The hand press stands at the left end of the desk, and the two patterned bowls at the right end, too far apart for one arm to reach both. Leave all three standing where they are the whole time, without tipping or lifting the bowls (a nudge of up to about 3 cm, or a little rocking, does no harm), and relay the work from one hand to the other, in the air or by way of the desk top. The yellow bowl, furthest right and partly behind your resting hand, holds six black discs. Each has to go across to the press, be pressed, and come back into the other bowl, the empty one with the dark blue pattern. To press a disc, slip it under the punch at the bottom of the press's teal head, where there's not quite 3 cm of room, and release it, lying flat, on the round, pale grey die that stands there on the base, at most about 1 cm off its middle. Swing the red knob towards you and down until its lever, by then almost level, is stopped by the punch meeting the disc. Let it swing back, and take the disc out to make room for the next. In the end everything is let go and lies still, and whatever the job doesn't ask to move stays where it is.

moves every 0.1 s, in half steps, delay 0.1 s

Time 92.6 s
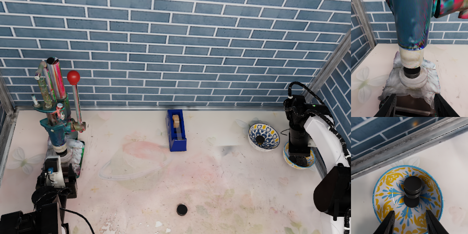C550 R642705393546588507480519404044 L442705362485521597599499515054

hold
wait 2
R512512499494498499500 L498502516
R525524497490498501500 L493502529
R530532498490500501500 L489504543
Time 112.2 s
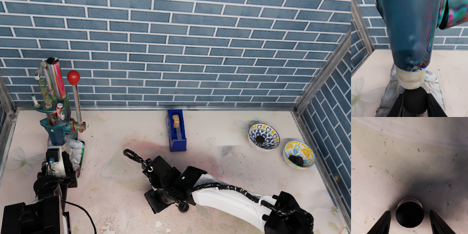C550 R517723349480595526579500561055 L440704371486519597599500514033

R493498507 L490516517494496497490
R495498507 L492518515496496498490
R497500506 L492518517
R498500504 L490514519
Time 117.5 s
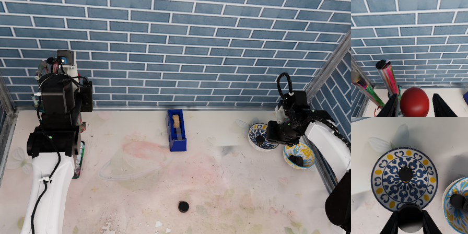C550 R615699402504593538599501488033 L455633387491524597600501509050

L502494498
hold
hold
L500498498500500500470
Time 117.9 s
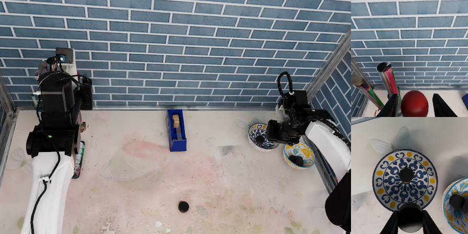C550 R615699402504593538599501488033 L455633387491523597600500510050

L502498498500500500470
L500498498500500500484
L500498498500502500489
L500498498500502500489
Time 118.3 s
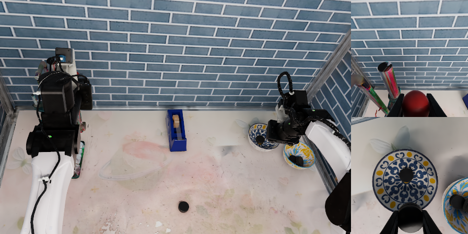C550 R615699402504593538599501488033 L455633387490523597599500510032

L504498500500502500489
R493506509 L505498495
R486514514498500500490 L503500488
R479530526494500499490 L502502480
R468546529492500499490 L505504474498502500490
R475556523492500499490 L506506466
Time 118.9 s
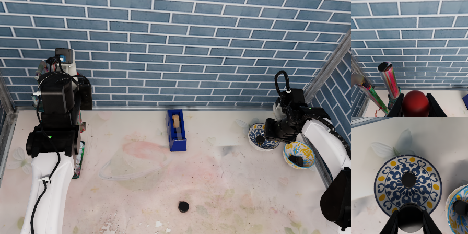C550 R613702407503593537599501490033 L455632386490523597599500510032

R487562511492502501490 L507508461494502499490
R499554506 L507516444490504499490
R503542512 L508522432488504499490
R500524514 L510532419486504498490
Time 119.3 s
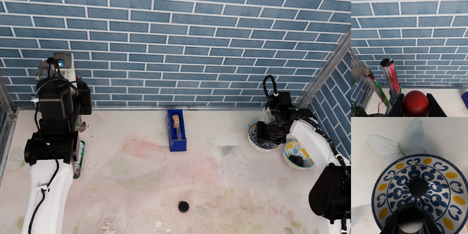C550 R610712408503594533600500491033 L455633381490523597599500510032

R503514510 L510540413484506498490
R503504508504504500514 L511554405480506498490
R501498508506504501512 L512568401478506497490
R503498506504504500508 L512586397476506497490
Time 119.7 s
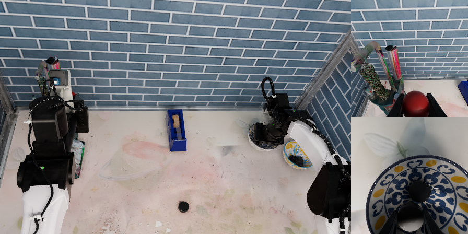C550 R610713409503594533600500491044 L456636368491526596600500509032

L514600395474506497490
R501484492 L514616397470506496490
R500468486 L514630399468506496490
R500442482 L513648403466508496490
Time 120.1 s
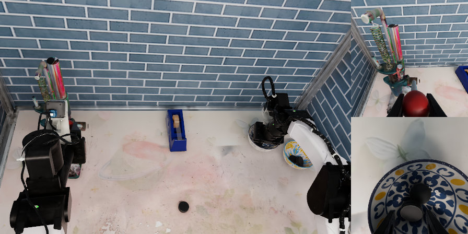C550 R610713409503594534600501490044 L457645353492531595600501508032

R499414478 L513664403464508496490
R500400482 L513680411462508494490
R499398488 L514692415461508493490
R500422486 L513696427462508494490
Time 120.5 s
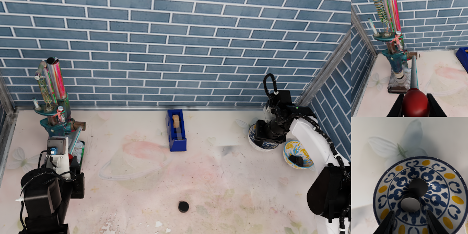C550 R610707408503594533599501490044 L458663340494538592600502506032

R500444484 L512696433462508494490
R500458484 L509678437457506493490
R501458490 L510668431449504492490
R499456492 L511680421437504491490
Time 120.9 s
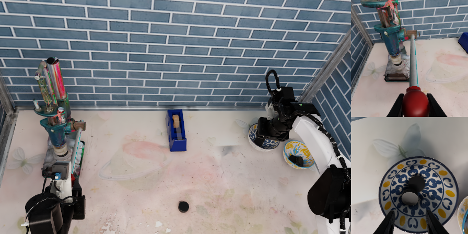C550 R611705407503595532599500490044 L458676337495538592600502505032

R501456494 L511702409425504489490
R500458498506500501500 L511698409425504489490
R500466500506500501500 L513690409427504491490
R500482502 L513686409427502491490
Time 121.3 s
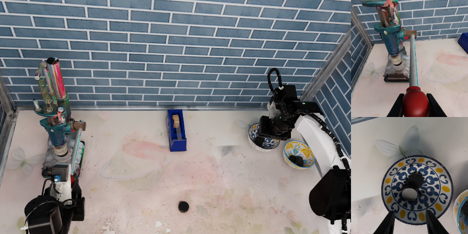C550 R611700407503594534599501490044 L458676337495537593600502504032

L513686409427502491490
R500510498 L513684409427502491490
R500510500 L513684409427502491490
R500510500 L513684409425502491490
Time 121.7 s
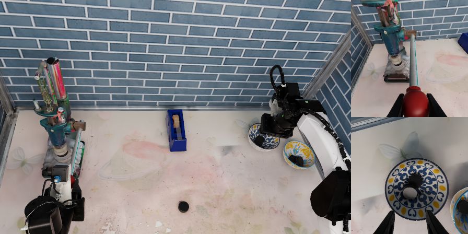C550 R611698406503594535599501490044 L458676337495537593600502504032

R500510500 L513684409425502491490
R500510500 L513684409425502491490
R500510500 L513684409427502491490
R500510500 L513684409425502491490
R500510500 L513684409425502491490
R500510500 L513684409427502491490
R500500500 L500500500500500500490
hold
L500510500
L500520498494500499490
R500506500 L498520498492500499490
R500508500 L498522498492500499490
